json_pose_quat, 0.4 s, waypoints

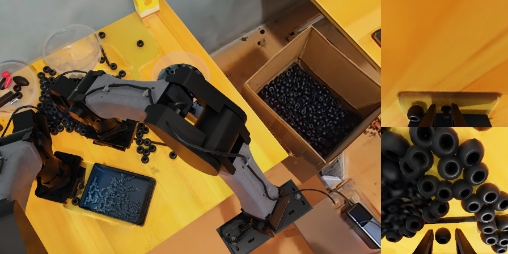R 333 -10 16, -2 0 -100, -73 -68 1, 30. L 290 121 14, -11 -9 -99, 68 -73 -1, 21. Camera 15 -12 810, 30 -19 -93, -54 -84 0
{"right": {"position": [0.333, -0.010, 0.016], "rotation": [0.002, 0.917, -0.399, -0.008], "gripper": 0.030}, "left": {"position": [0.290, 0.121, 0.014], "rotation": [0.023, 0.928, 0.365, -0.069], "gripper": 0.021}}

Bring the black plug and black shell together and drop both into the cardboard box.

{"right": {"position": [0.334, -0.008, 0.014], "rotation": [-0.001, 0.917, -0.398, -0.005], "gripper": 0.019}, "left": {"position": [0.292, 0.119, 0.014], "rotation": [0.024, 0.928, 0.365, -0.067], "gripper": 0.011}}
